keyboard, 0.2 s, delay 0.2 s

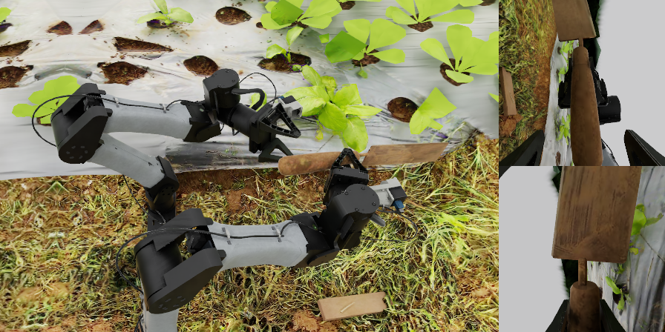R 195 655 495, 17 7 98, -7 100 -6, 30. L 89 649 522, 80 -2 -60, 1 -100 4, 79. Camera 934, 0 81 59, 100 0 0

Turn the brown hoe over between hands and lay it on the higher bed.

R> x30 L> d12 f1 s8 j2 x1
